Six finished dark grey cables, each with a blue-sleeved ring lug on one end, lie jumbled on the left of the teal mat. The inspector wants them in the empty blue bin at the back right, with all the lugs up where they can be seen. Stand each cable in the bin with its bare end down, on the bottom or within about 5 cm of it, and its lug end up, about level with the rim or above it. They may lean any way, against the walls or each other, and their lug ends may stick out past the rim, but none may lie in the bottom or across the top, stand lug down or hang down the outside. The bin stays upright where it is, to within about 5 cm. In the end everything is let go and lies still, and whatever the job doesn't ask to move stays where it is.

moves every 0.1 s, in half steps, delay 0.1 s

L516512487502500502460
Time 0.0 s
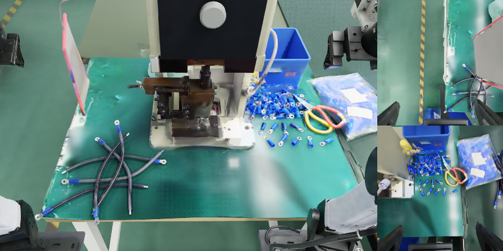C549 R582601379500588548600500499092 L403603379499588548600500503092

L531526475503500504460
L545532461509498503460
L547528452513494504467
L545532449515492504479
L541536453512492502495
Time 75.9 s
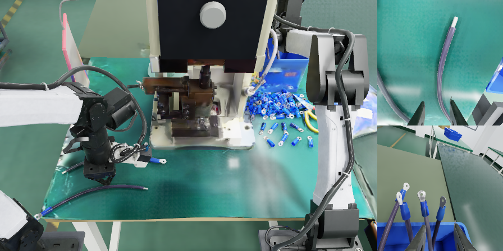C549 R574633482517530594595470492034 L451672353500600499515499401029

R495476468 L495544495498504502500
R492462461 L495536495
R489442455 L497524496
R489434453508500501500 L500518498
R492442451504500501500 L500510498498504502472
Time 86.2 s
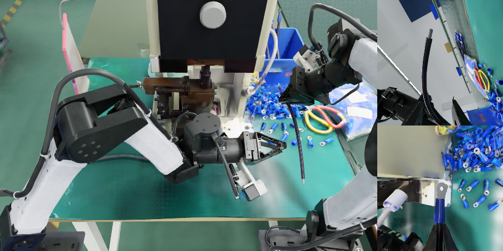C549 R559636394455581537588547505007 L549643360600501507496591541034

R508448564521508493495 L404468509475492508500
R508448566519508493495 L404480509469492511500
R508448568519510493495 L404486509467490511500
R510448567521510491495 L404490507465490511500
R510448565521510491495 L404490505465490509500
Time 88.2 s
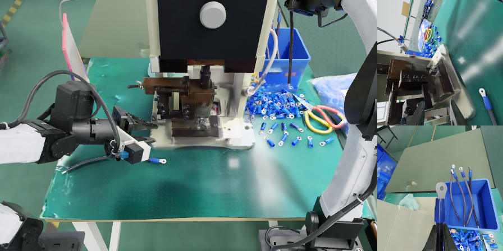C549 R564598447472552581595529514007 L475643367585542532479582446029

R511458573521512495495 L416518480465478495500
R511460573521512495495 L416520480465476495500
R509464575523512494495 L418522480465476495500
R508468576523512494495 L420522482465474493500
R508478576521514495495 L423518483469474493500
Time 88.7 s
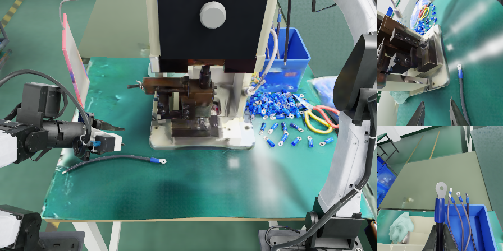C549 R565593461476541588596525514007 L458647366578551537492566425029

R508484578521514495495 L425510487471472492500
R507502574517514493495 L427504489474472492500
R507516570511514494495 L428496495480472491500
R505534558505514495495 L431492496483472493500
R504544550501514496495 L433494496483472493500
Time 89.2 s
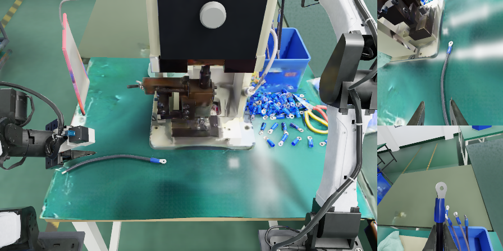C549 R565596475481534592597521512007 L441651364570558542517543411029

R502552538497512494495 L433496496483472495500
R503552534495512495495 L432502494481472495500
R503552530495512495495 L434504492481472495500
R502554526493512495495 L432506492481472495500
R502558524493512495495 L432512490479470495500
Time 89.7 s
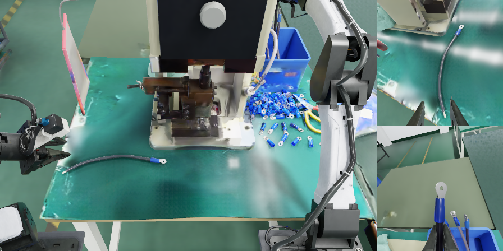C549 R564611481485541590598520507007 L426652362562564545542522412029

R501560522493510497495 L431516488477472497500
R503560518493510497495 L441528487476474500500
R502556514493510497495 L454536489476480502500
R502556510491510497495 L466536487478484501500
R501556506491508497495 L483534493482490501500
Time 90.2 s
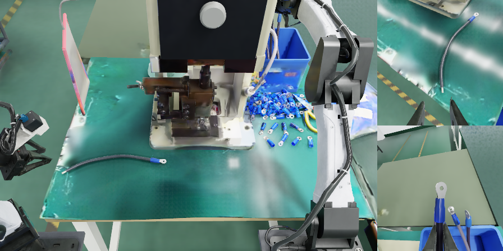C549 R564620484488545588598518504007 L415657360557570544558505418029

R503556504493508497495 L495530497488494502500
R502552502494508499495 L504528497490496502500
R502546502494508499495 L513528492490498500500
R502536502496506499495 L518532487489500496500
R502534502498506498495 L520534485487500496500
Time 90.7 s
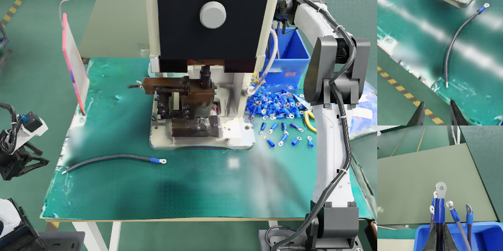C549 R564626484489547587598518503007 L413661362554572543560503420029

R500540500496506499495 L520532485487500496500
R502538500496506499495 L520530485490500498500
R502526500496506499495 L518526483491500497500
R502520500498506498495 L517520481491500495500
R502518500498506498495 L515516481493500497500
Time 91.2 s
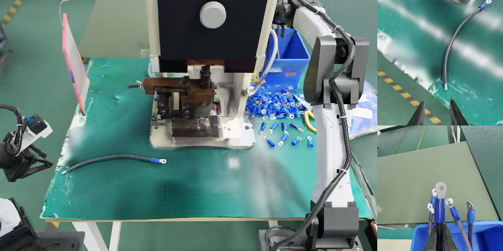C549 R564629484489548587598518503007 L414664362554573542560501420029

R500520500498506498495 L514516484493500497500
R502518500498506498495 L514516484493502497500
R502518500498506498495 L514514484
R502514500498506498495 L510512486
R502508500 L507506491
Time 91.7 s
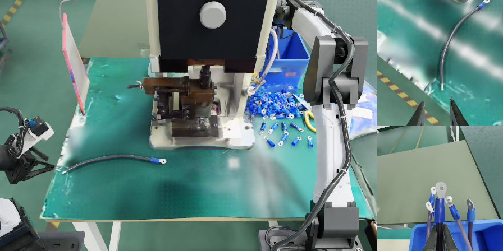C549 R564631484491549587599517501007 L416665361555573540560498420029

R502504500 L503502495
hold
hold
hold
hold
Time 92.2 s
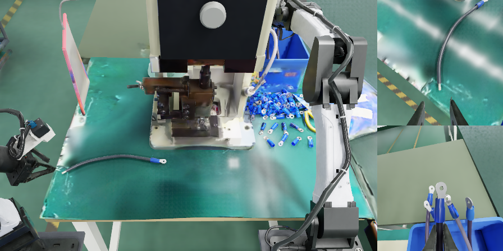C549 R565631484493549587599517499007 L416665360555574539560498420029

R498498500500498502529 L509514505500498502500
R498498500500498502529 L516526510499496504500
R498498500500498500519 L522534509494492503500
L522534509492486501500
R500488490 L522536513492486499500
